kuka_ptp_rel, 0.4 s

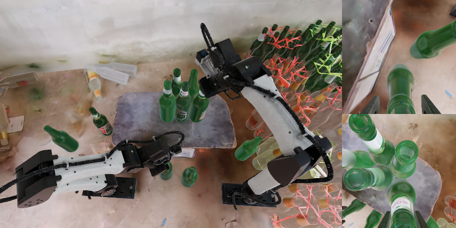R joints 32 94 103 -70 -1 -1, 328 -75 261, 40 27 -88, 55 -83 -1, 28. L joints -64 62 25 -24 0 0, 108 63 30, 21 -42 -88, -89 -45 0, 52. Camera -99 26 871, 45 2 -89, 6 -100 0

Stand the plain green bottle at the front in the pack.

R: PTP_REL {A1 -0.05, A2 0.06, A3 0.06, A4 -0.03, A5 -0.05, A6 -0.05}
R: GRIP(0.0)
L: PTP_REL {A1 -0.04, A2 -0.09, A3 0.03, A4 -0.22, A5 -0.02, A6 -0.03}
L: GRIP(52.3)
